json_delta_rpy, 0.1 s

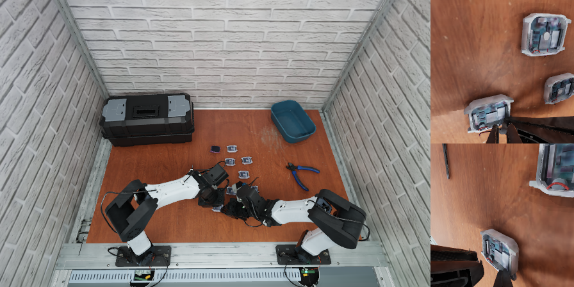R 170 -1 22, 21 70 -68, -5 -68 -73, 0. L 190 18 43, 1 -33 -95, -7 -94 32, 6. Camera -148 50 987, 56 -2 -83, -1 -100 1

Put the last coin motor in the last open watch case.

{"left": {"position": {"x": -1.2, "y": 0.3, "z": -3.9}, "rotation": {"roll": 0.6, "pitch": 0.5, "yaw": -0.1}, "grip": 0.02}}
